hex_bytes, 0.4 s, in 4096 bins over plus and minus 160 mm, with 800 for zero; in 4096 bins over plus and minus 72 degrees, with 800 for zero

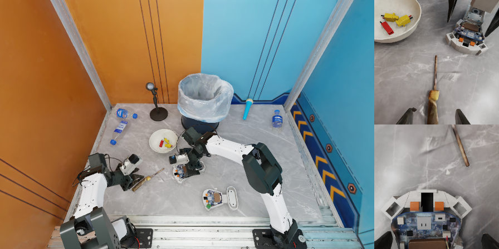R -28 842 417, -48 87 -11, -30 -4 95, 92. L -225 783 359, 60 66 45, 63 -4 -78, 43. Camera 882, -1 77 63, 100 1 0

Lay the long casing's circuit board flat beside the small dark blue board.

8028038048027FD7FB00B8038058057FD7FF7FC87E
